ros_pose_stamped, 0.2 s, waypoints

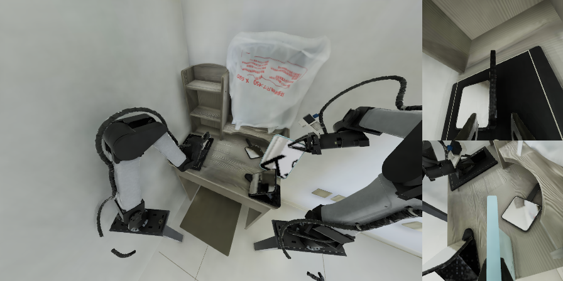R 290 -298 177, 28 79 -55, 78 -52 -35, 10. L 404 134 38, 91 0 -42, -24 -80 -54, 35. Camera -75 4 564, 69 8 -72, 8 -100 -3
right_pose: {position: {x: 0.2901, y: -0.2984, z: 0.1766}, orientation: {x: -0.812, y: -0.341, z: -0.317, w: 0.351}}
right_gripper: {position: 0.0096}
left_pose: {position: {x: 0.4040, y: 0.1341, z: 0.0378}, orientation: {x: -0.799, y: 0.262, z: -0.513, w: 0.171}}
left_gripper: {position: 0.0347}

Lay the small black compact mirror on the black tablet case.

right_pose: {position: {x: 0.2900, y: -0.2983, z: 0.1766}, orientation: {x: -0.812, y: -0.341, z: -0.317, w: 0.352}}
right_gripper: {position: 0.0000}
left_pose: {position: {x: 0.3837, y: 0.1351, z: 0.0572}, orientation: {x: -0.791, y: 0.287, z: -0.517, w: 0.155}}
left_gripper: {position: 0.0423}
